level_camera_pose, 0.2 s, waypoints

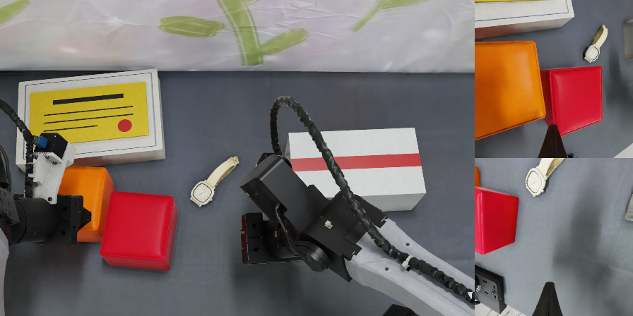R 25 848 222, -38 91 15, 92 36 13, 0. L -221 831 255, 41 86 31, 91 -38 -17, 0. Camera 954, 0 92 39, 100 0 0
R506712306462591515592536513000 L445708314541586531591462483000

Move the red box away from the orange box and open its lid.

R499708310462588529592538505000 L443708307545586523589459478000
